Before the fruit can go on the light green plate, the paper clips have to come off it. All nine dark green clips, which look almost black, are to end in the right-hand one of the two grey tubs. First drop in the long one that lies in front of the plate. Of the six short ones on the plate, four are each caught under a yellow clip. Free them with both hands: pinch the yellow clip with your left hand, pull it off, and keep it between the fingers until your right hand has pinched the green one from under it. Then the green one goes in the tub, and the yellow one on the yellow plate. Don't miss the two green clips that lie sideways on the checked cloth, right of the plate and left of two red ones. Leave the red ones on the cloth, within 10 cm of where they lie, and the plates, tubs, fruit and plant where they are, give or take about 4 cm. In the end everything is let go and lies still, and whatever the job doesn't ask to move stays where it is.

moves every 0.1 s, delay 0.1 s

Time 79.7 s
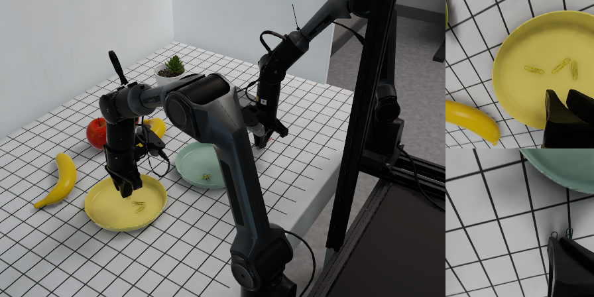C536 R525696516494600498433497574007 L447686459494600506557508418019

R482451535503490507494
R483446552504485506494
R482446561505482505494
R482452565506480503494 L506499504
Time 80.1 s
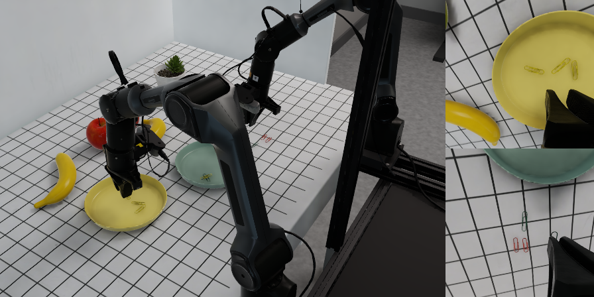C536 R518682532488599502423489563007 L447686459494600506557508418019

R482458564507479502494 L513499507500501500500
R484471561506480499494 L531498517500502498500
R487483557504481497494 L547497525500502497500
R495506541501485494494 L562496532500503496500
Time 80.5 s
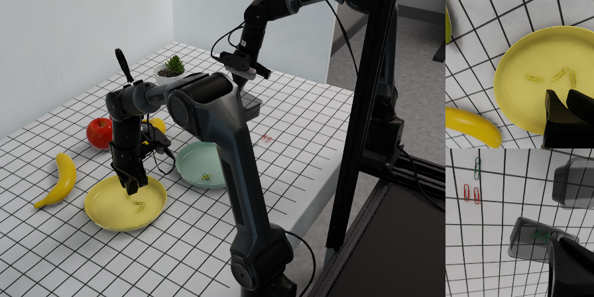C536 R512672554486599507411484542007 L454686464496600506555508417019

R502523526498489491494 L570497535500503495500
R506533510496494491494 L572499535500502495500
R506533502496497493494 L571500535500502494500
R503525499497499495494 L561503530499501494500
